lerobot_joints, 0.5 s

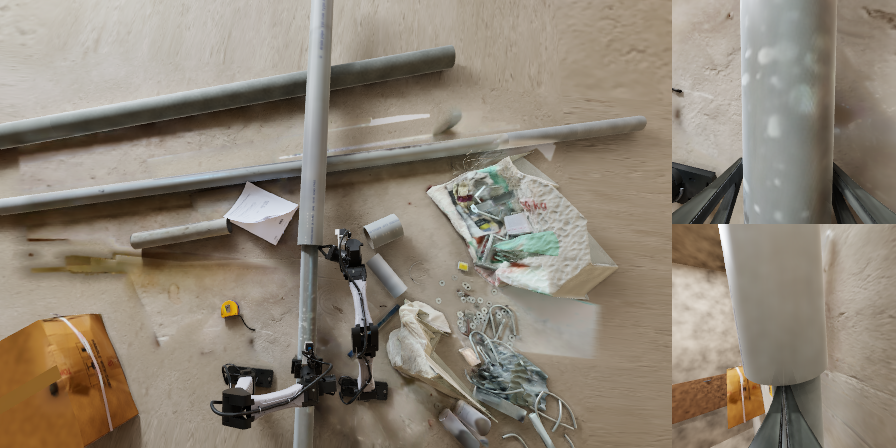R joints 11 141 118 -18 -51 48, 572 -2 129, 31 86 -40, 0 -42 -91, 0. L joints -81 96 64 -66 -26 -84, 115 11 79, 41 19 -89, 8 -98 -17, 77. Camera 378 -85 1459, 23 2 -97, 10 -100 0
{"right_j1.pos": 11.0, "right_j2.pos": 140.9, "right_j3.pos": 117.6, "right_j4.pos": -18.0, "right_j5.pos": -51.2, "right_j6.pos": 47.5, "right_grip.pos": 0, "left_j1.pos": -80.6, "left_j2.pos": 95.9, "left_j3.pos": 63.6, "left_j4.pos": -65.8, "left_j5.pos": -25.5, "left_j6.pos": -84.5, "left_grip.pos": 84}

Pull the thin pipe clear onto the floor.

{"right_j1.pos": 11.0, "right_j2.pos": 140.9, "right_j3.pos": 117.6, "right_j4.pos": -18.0, "right_j5.pos": -51.2, "right_j6.pos": 47.5, "right_grip.pos": 0, "left_j1.pos": -107.3, "left_j2.pos": 100.2, "left_j3.pos": 72.5, "left_j4.pos": -79.4, "left_j5.pos": -22.9, "left_j6.pos": -115.2, "left_grip.pos": 40}
